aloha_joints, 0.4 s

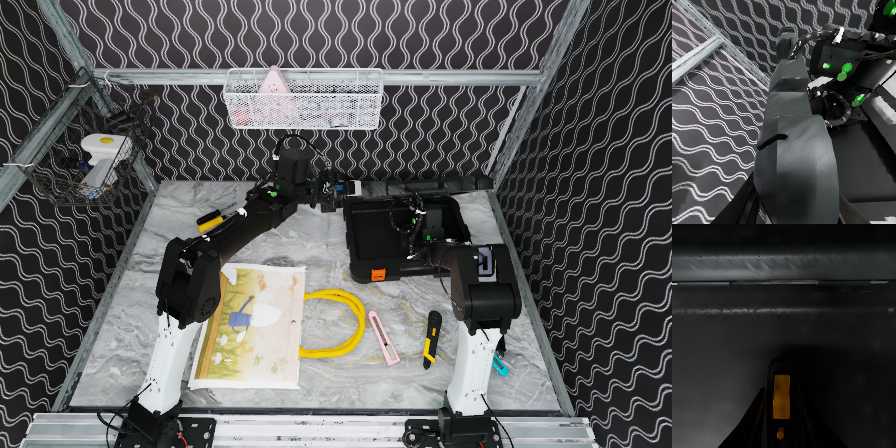R joints 3 118 68 10 -2 -1, 531 -273 34, 76 7 -65, 9 -100 -1, 28. L joints -29 133 117 -5 40 55, 506 -105 232, 31 -91 -27, -76 -7 -64, 39. Camera -129 -58 891, 62 1 -78, 1 -100 0
[-0.504, 2.314, 2.046, -0.084, 0.704, 0.963, 0.42, 0.048, 2.062, 1.183, 0.180, -0.032, -0.021, 0.30]

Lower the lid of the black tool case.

[-0.504, 2.314, 2.046, -0.084, 0.704, 0.963, 0.00, 0.054, 2.083, 1.203, 0.147, -0.025, -0.019, 0.23]
